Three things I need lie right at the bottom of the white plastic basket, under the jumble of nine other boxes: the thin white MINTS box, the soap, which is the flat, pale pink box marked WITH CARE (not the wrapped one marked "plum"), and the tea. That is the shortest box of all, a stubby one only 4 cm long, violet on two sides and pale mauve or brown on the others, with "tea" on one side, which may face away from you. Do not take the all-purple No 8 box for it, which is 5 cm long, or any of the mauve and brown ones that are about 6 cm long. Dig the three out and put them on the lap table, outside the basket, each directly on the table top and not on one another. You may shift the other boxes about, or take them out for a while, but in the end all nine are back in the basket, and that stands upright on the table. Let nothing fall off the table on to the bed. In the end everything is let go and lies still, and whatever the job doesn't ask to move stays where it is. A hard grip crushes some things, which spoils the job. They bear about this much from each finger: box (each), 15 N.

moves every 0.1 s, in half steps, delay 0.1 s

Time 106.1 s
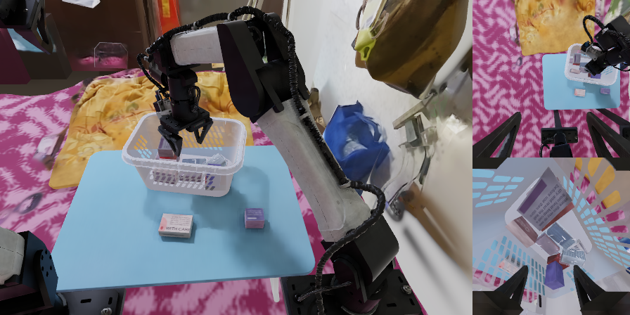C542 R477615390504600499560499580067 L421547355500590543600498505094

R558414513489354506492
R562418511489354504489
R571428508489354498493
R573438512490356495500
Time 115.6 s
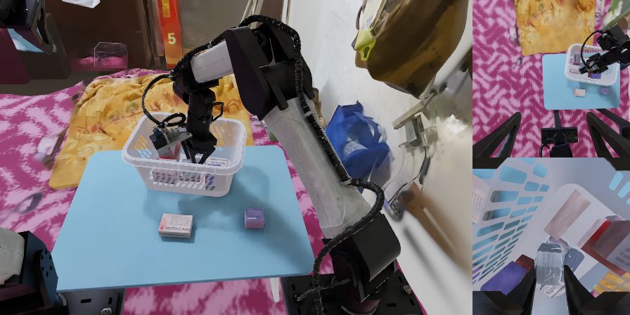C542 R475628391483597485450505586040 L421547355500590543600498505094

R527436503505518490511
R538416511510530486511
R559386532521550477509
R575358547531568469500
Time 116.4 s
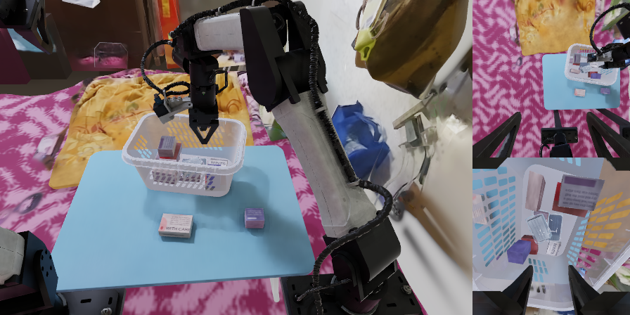C542 R484608399498600503490497599053 L421547355500590543600498505094

R567500507509534473500
R549500501506520481500
R537488508508512486500
R531484508507508489500
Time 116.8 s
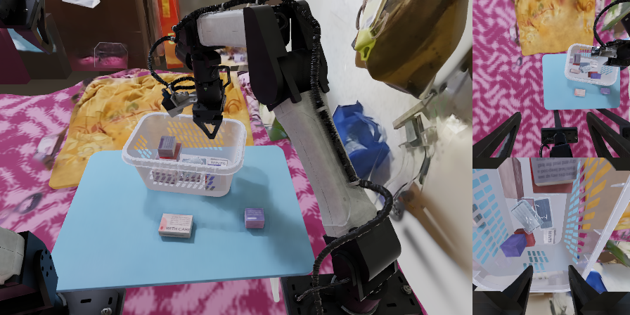C542 R490608400507600505506494600053 L421547355500590543600498505094

R530484506505506492500
R528484507505504492500
R525486506504504492500
R517482506505502496500
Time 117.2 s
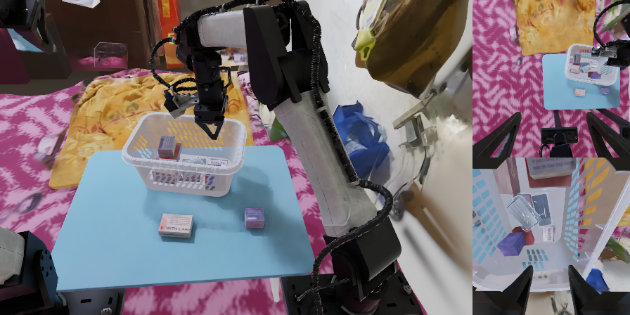C542 R492608401510599506508493599053 L421547355500590543600498505094

R510482503
R504482499
R499482498
R498482501
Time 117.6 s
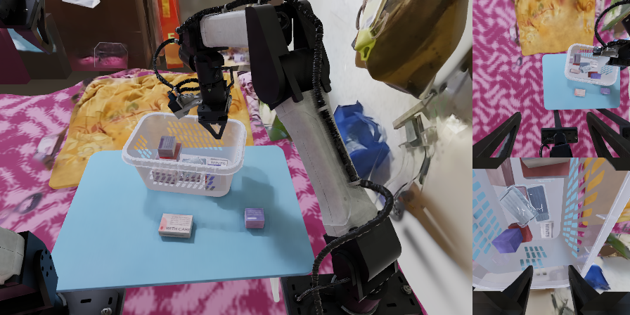C542 R494608401513599507508492599053 L421547355500590543600498505094

R496488501
hold
hold
hold
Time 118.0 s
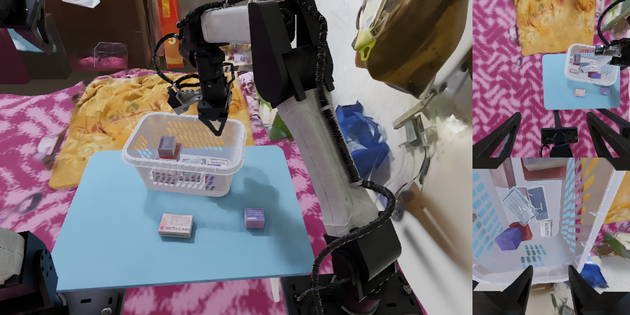C542 R494605401512599508508491599053 L421547355500590543600498505094

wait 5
R494522507503502508500
R490540512504504516500
R490570508504504516500
R490582508506504517500
R484578510510502516500
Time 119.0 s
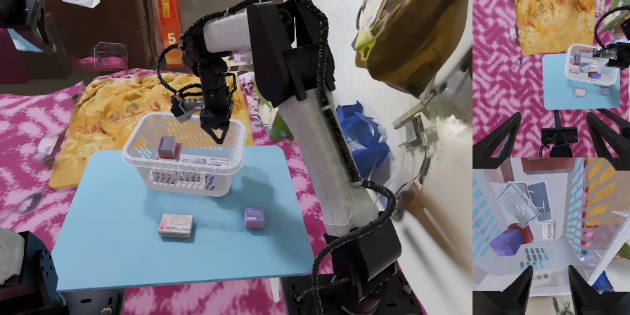C542 R495613399512599505510494599053 L421547355500590543600498505094

R480568514513502517500
R477554519513502517500
R477552517512502515500
R480550516509500512500
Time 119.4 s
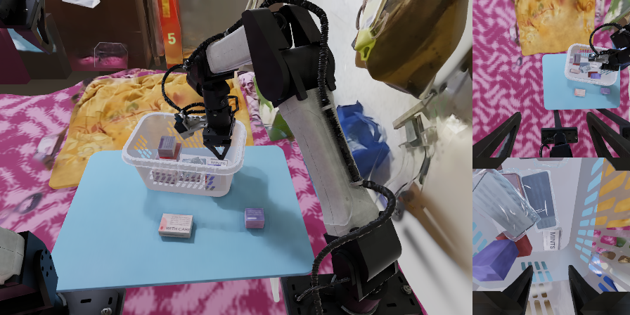C542 R496623398510599506510493599053 L421547355500590543600498505094

R483556511506500511500
R485560506503500509500
R489566500500500506500
R490568495
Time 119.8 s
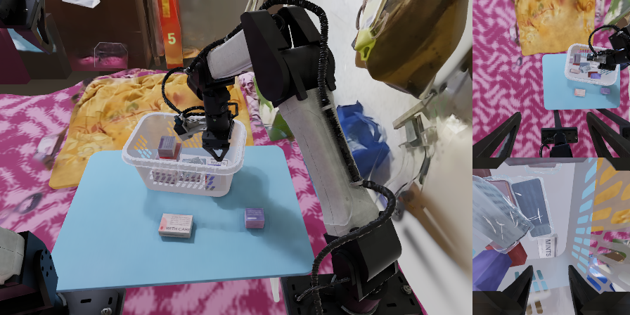C542 R495626400507599511510489599053 L421547355500590543600498505094

R492570495
R496574489
R496572484
R494564485
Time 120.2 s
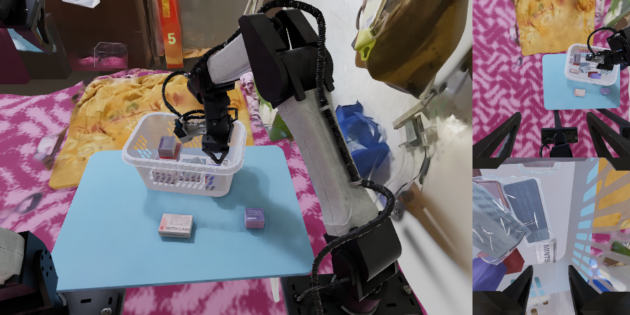C542 R495629400506599512510488599053 L421547355500590543600498505094

R491556486
R491550488
R495550487
R495550487495502504495
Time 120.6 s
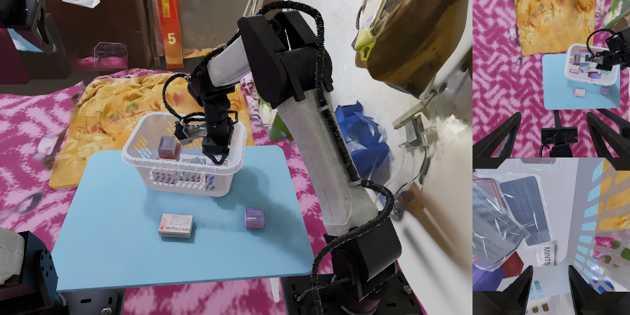C542 R495631400506599512510487599053 L421547355500590543600498505094

R495550487494502502495
R495548487494502502495
R496540489494502502495
R497526491497502503495
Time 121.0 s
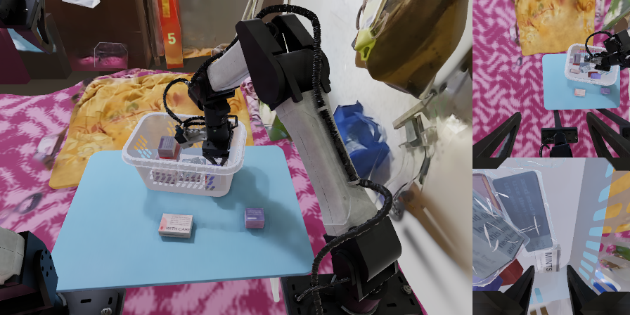C542 R495635400506599511511489599048 L421547355500590543600498505094

R495508498501500502495
R494498502501500502495
R496496501503500501495
R498496501500500500495
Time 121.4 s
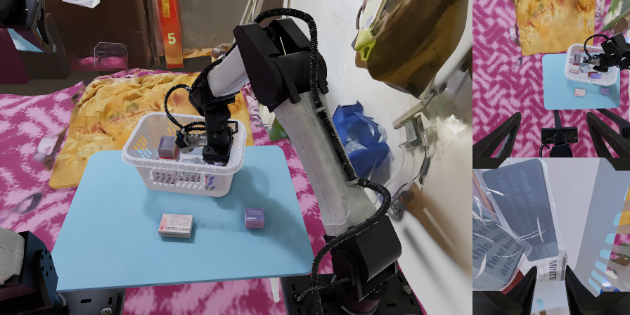C542 R495637399505599510512490599041 L421547355500590543600498505094

hold
hold
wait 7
R500498500500500500495
R500498500500500500495
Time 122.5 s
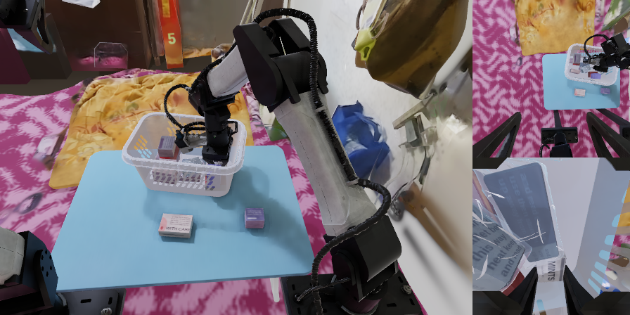C542 R494637399504599510512490599037 L421547355500590543600498505094

hold
hold
R499488503
R496478508
R496468508
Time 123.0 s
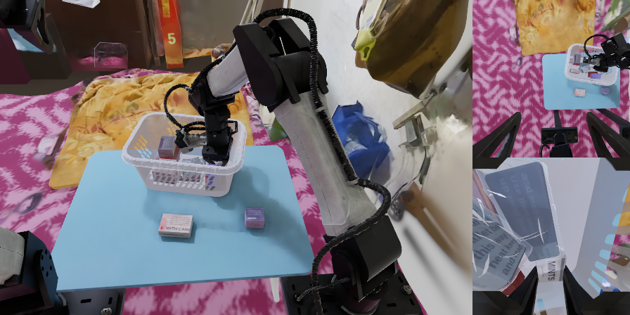C542 R494637399505599509512490599036 L421547355500590543600498505094

R498462505
R504458499
R505450496
R503432501
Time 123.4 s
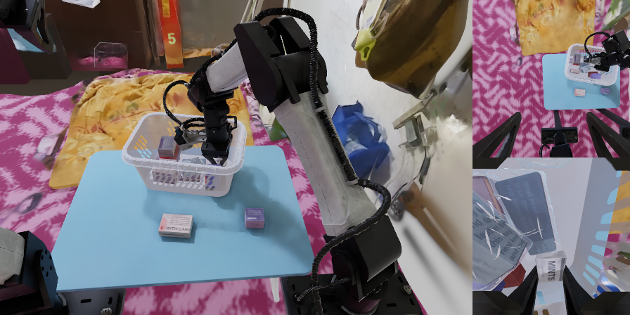C542 R494635399506600508512492599036 L421547355500590543600498505094

R498414507505500502500
R496390512508500505500
R495374515508500505500
R498348511508500504500
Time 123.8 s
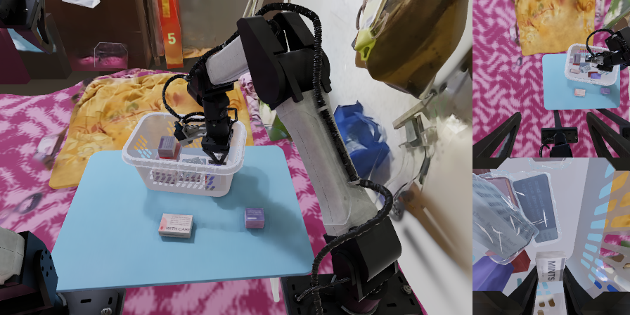C542 R495628398507600506512493599036 L421547355500590543600498505094

R501328508505498502509
R506334500
R512346493
R518396485
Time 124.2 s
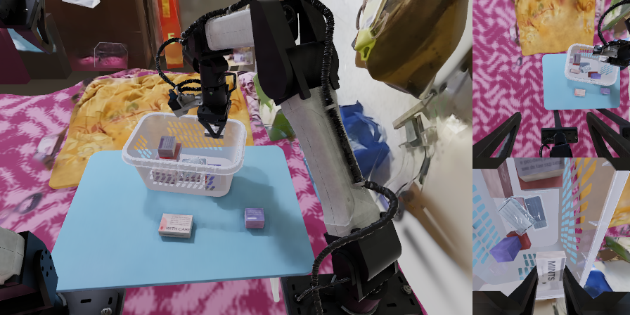C542 R492607402504599510512489599036 L421547355500590543600498505094

R519438482
R519464482
R514470491
R510470498
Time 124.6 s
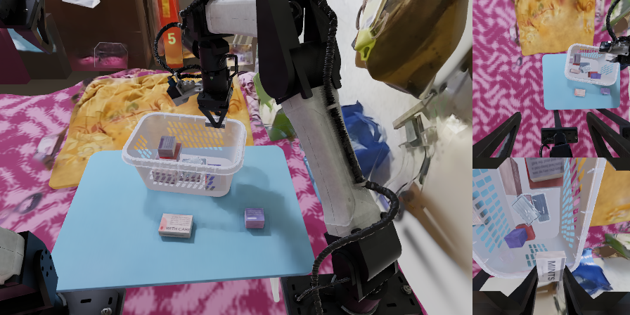C542 R493601400506600507512492599036 L421547355500590543600498505094

R507470502505500502500
R504470500505500502500
R503476501
R503486501
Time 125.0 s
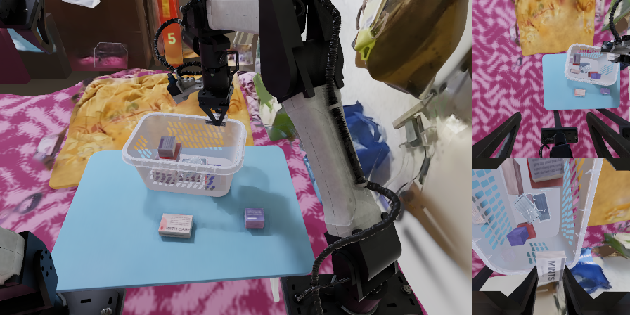C542 R493598400505600508512491599036 L421547355500590543600498505094

hold
R503506501
R503506501
R503506501
R503506501
R503506501
R503506501
R503506501
R503506501
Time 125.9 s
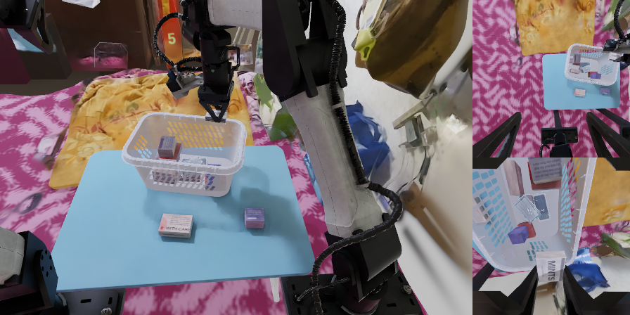C542 R494596400505599509511490599036 L421547355500590543600498505094

R502506499
R501482487
R501460474
R501458423
R502456378501500502500
R497466341501500504500
R479476346509500507500
